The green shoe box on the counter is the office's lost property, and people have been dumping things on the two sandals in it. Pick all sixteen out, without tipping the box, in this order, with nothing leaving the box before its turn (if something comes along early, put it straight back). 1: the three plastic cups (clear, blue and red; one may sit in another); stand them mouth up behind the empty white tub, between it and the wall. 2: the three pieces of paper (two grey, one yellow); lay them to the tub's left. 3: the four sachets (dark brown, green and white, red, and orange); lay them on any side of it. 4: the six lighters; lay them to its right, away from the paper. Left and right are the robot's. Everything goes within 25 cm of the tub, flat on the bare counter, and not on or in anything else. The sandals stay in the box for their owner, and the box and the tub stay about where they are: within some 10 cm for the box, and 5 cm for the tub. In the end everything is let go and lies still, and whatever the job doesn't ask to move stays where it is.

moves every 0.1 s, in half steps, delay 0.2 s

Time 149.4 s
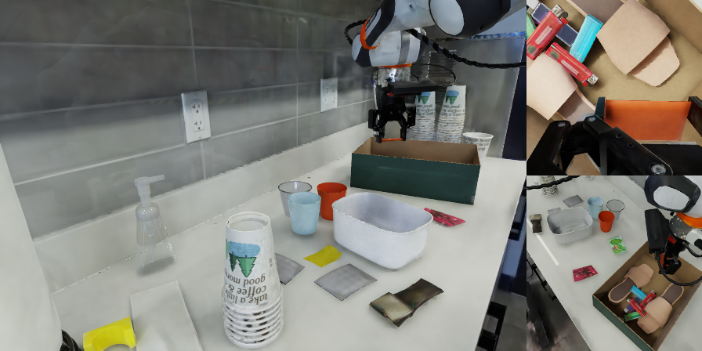C519 R595563497502600494402501483073e588473384

R502504498
R500506502
R498506504
R498504504
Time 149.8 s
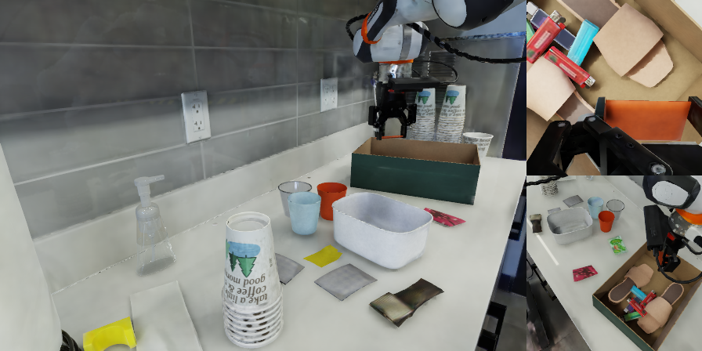C519 R595562496501600493401500483073e588471383

R499502506
R501502506
R501502506
R501502506
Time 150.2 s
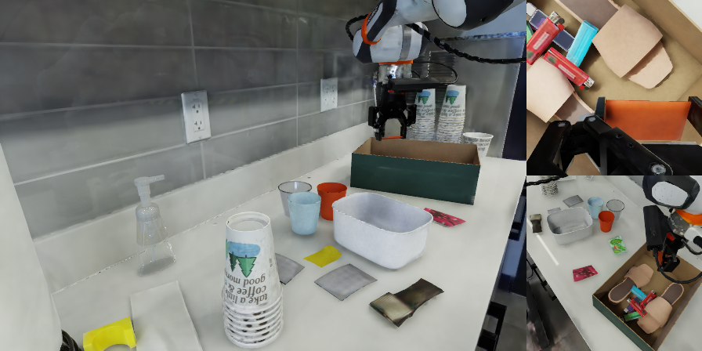C519 R594562496501600493401500483073e588470382

R501502506
R501502468502484502490
R503502429505470506490
R502504377509450511490
R499498331512438515490
R498494297510430519490
R500496271508428521490
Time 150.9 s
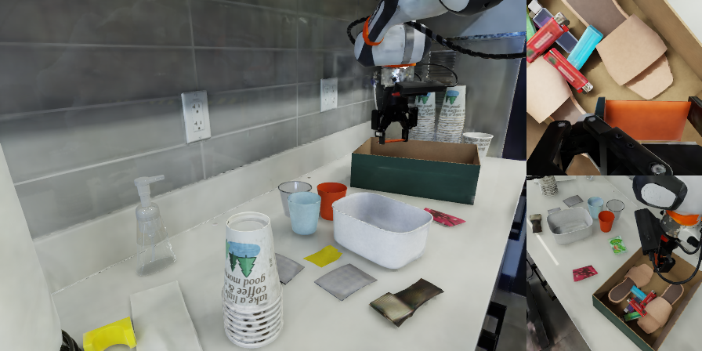C519 R595564488502600497407500464073e588462375

R504510254506426523490
R508520250507426525490
R504528256509428525490
R497528269511430525490
